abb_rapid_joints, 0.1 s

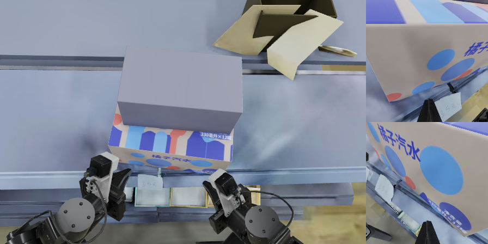R joints 43 34 71 -62 6 2, 144 -115 35, 73 54 -42, 59 -80 0, 0. L joints -57 42 70 -52 -18 -22, 172 68 44, 74 -55 -38, -51 -83 21, 0. Camera 1 -6 708, 41 -8 -91, -3 -100 7
T_ROB_R: MoveAbsJ [42.7,34.0,71.2,-61.6,6.4,2.5], vmax, fine, tool0;
T_ROB_R: g_MoveTo 0.0;
T_ROB_L: MoveAbsJ [-57.0,42.0,70.4,-51.6,-18.3,-21.6], vmax, fine, tool0;
T_ROB_L: g_MoveTo 0.0;

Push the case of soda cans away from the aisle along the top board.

T_ROB_R: MoveAbsJ [42.4,34.1,72.0,-58.0,7.4,2.3], vmax, fine, tool0;
T_ROB_L: MoveAbsJ [-58.4,41.9,70.3,-49.9,-21.0,-22.4], vmax, fine, tool0;
T_ROB_L: g_MoveTo 0.5;
